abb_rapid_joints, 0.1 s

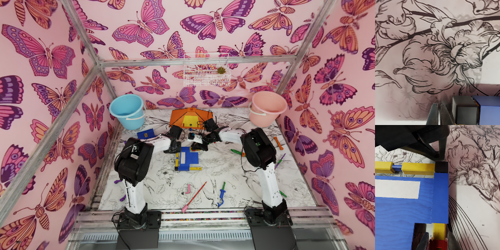R joints 30 130 87 -19 -40 -53, 383 38 33, -1 74 -68, 100 3 1, 17. L joints -25 111 64 -24 -9 -23, 381 159 17, 37 1 -93, 0 -100 0, 2. Camera -118 65 872, 63 0 -78, -2 -100 -2
T_ROB_R: MoveAbsJ [30.1,129.9,86.7,-19.4,-39.9,-52.6], vmax, fine, tool0;
T_ROB_R: g_MoveTo 17.3;
T_ROB_L: MoveAbsJ [-25.4,110.6,64.3,-23.8,-9.3,-22.7], vmax, fine, tool0;
T_ROB_L: g_MoveTo 2.3;

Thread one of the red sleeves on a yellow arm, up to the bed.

T_ROB_R: MoveAbsJ [30.2,129.4,87.2,-21.5,-38.6,-52.3], vmax, fine, tool0;
T_ROB_R: g_MoveTo 32.3;
T_ROB_L: g_MoveTo 2.5;
